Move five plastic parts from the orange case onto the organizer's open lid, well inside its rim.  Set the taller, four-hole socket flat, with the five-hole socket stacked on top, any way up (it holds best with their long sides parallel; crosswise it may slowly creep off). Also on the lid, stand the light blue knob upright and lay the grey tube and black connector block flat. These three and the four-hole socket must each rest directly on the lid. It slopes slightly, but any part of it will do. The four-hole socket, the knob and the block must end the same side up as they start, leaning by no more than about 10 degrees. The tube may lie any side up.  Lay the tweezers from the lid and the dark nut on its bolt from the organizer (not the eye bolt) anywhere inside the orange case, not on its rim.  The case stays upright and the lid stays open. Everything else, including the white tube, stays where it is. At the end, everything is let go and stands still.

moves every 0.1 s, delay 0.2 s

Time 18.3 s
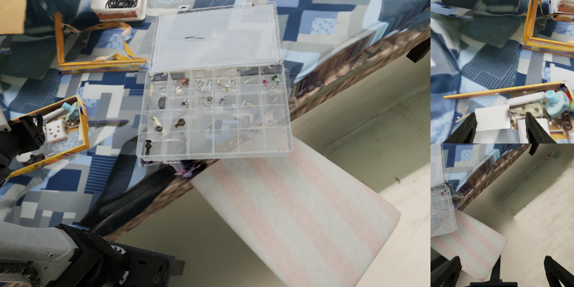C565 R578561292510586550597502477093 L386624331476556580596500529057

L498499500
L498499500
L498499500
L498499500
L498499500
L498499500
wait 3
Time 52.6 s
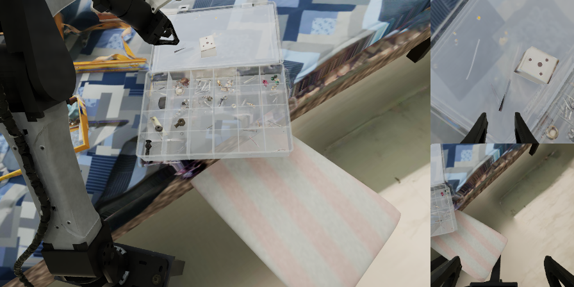C565 R578561292510586550597502477093 L469623378540589524561494421033

L506522500496502502500
L506523500496502502500
L505524499496503503500
L505526500496503503500
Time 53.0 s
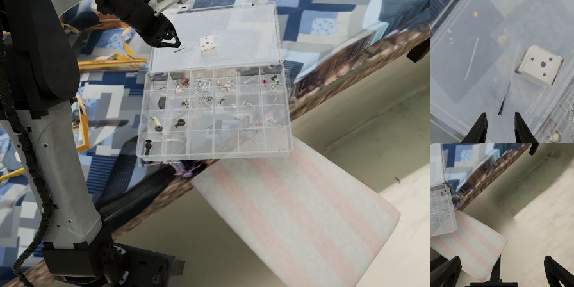C565 R578561292510586550597502477093 L470625378540589522561493421033

L505525500496502502500
L504523501497502502500
L504523501497502502500
L504523501498502502500
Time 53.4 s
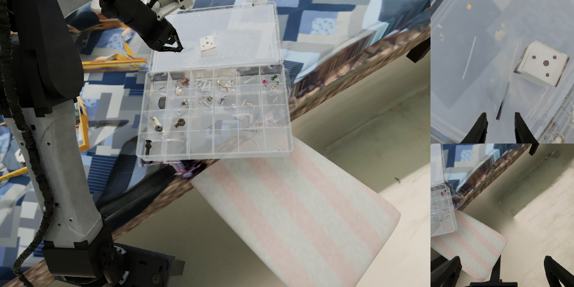C565 R578561292510586550597502477093 L471628377539590520560492420033

L504523502498501502500
L504525501498501502500
L504528499497501502500
L503530498496501502500
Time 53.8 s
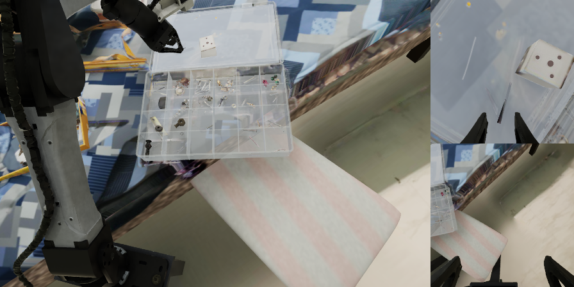C565 R578561292510586550597502477093 L471629378539590521559492420033

L503532496495501502500
L503532496495501502500
L503531495496501502500
L503531495496501502500
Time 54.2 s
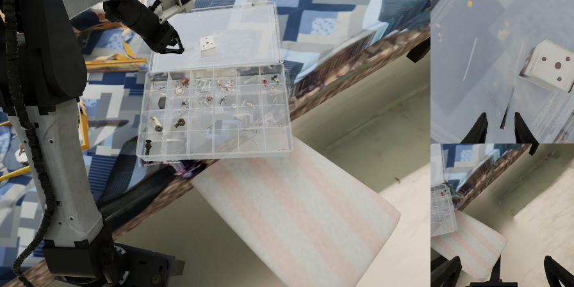C565 R578561292510586550597502477093 L471631378539589521559493420033

L503532495496501502500
L500500500500500500500
L500500500
hold
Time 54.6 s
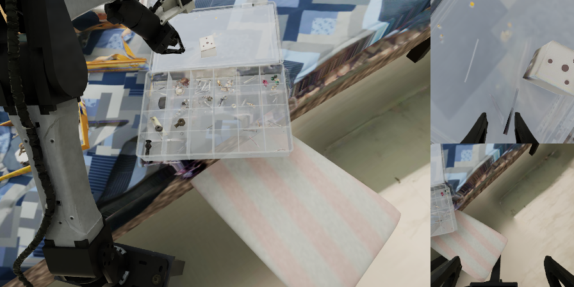C565 R578561292510586550597502477093 L471632379540589523559494420033

L502501499
L502501500500501500495
L502500500500501500495
L502501500500501500491
L502501500500501500491
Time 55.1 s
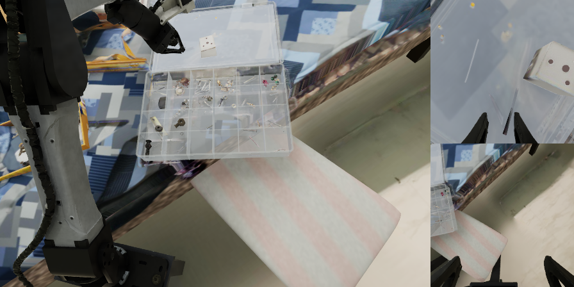C565 R578561292510586550597502477093 L471632380540589523559494420032

L502501499500501500491
L502501499500501500491
L502501499499501500495
L502501499499500500495
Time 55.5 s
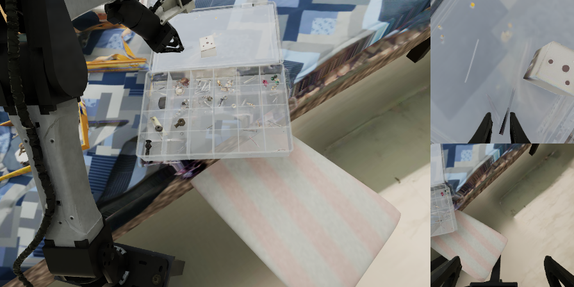C565 R578561292510586550597502477093 L471632380540589523559494420023

L502501499499500500495
L502501499500500500506
L502501499
L502501499
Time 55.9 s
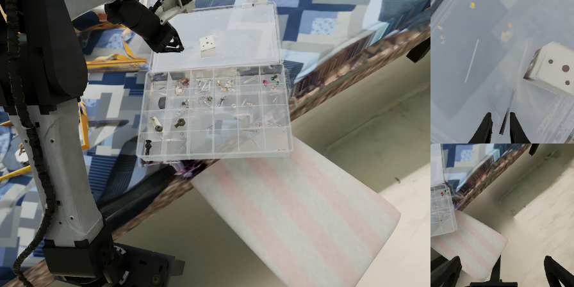C565 R578561292510586550597502477093 L471632380540589523559494420023

L502501499
L502501499
L502501499
L502501499
L502501499
L502501499
L502501499
hold
L500491499
L500482499
L499470499499497500500
L499458501501494501500
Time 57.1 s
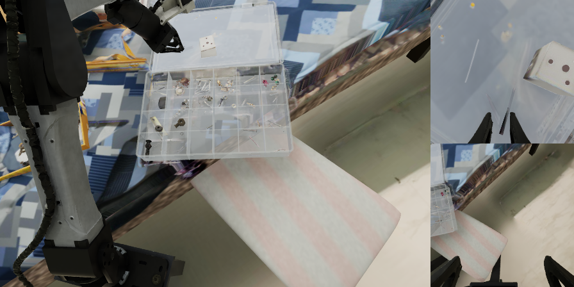C565 R578561292510586550597502477093 L471632379540589523559494420023

L490451498502486501500
L481452492503479502500
L471464484501477502500
L464478480500477502500
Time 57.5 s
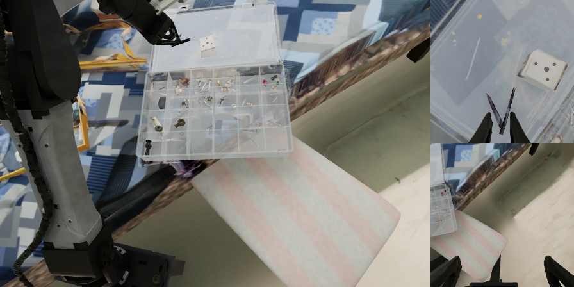C565 R578561292510586550597502477093 L470623378538589525564494424023

L458487484500477502500
L456493483501480502500
L458493484502482502500
L459492484503484503500
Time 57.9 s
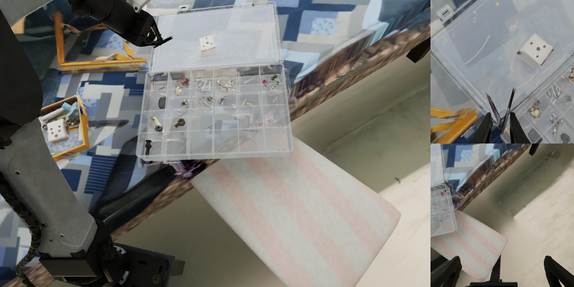C565 R578561292510586550597502477093 L461615370531590531579494439023

L468492491504488503500
L467493490504488503500
L465496488503488502500
L460497482502486502500
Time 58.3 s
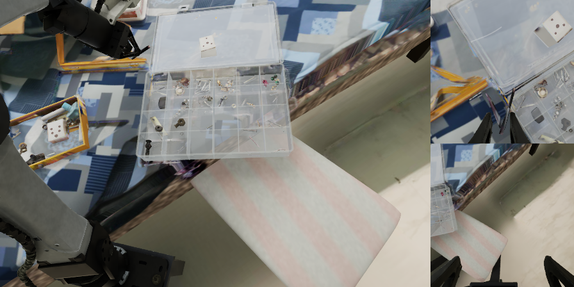C565 R578561292510586550597502477093 L449614363525590535587495451023

L466496488502488502500
L467495488503487503500
L466496487503487503500
L461498481502484503500
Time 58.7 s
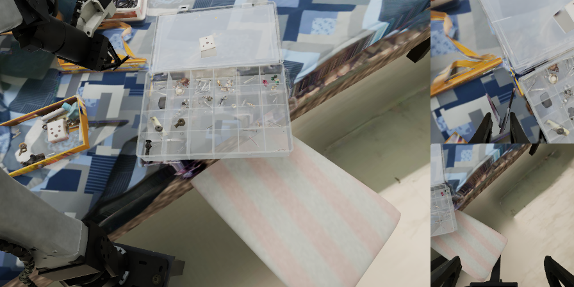C565 R578561292510586550597502477093 L439613357520590538592495462023

L466497487502487503500
L466496487502487503500
L465497485502487503500
L459498480502484503500
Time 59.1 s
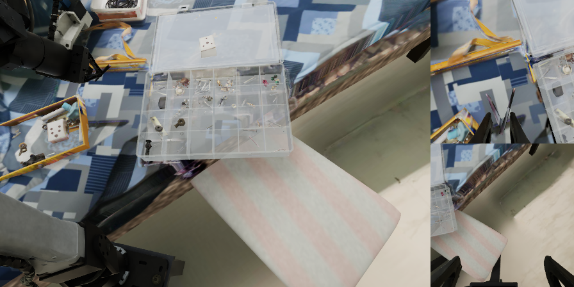C565 R578561292510586550597502477093 L429613351514590541596497474023

L466498485502487503500
L466497486502488503500
L465498484502488503500
L459500479501486503500
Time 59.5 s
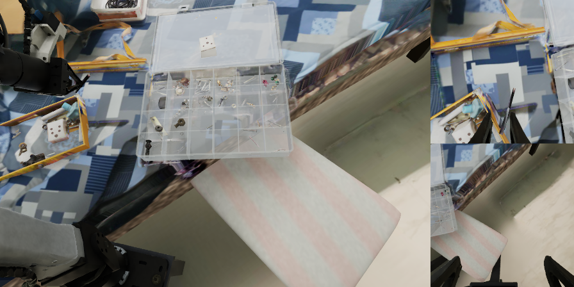C565 R578561292510586550597502477093 L419613344508590543599498487023

L468499484501489503500
L468500486501490503500
L466503484501489503500
L462504480501487503500
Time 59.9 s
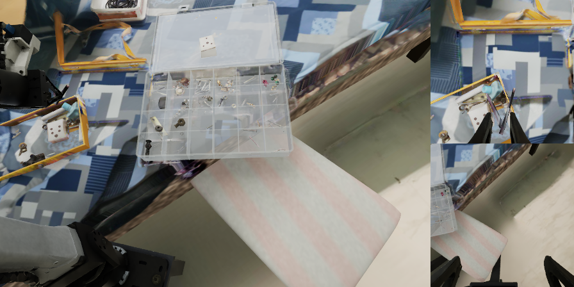C565 R578561292510586550597502477093 L409613338502590544600498500023

L461507479501485503500
L462509480501484504500
L471507488501488504500
L473509490501487504500
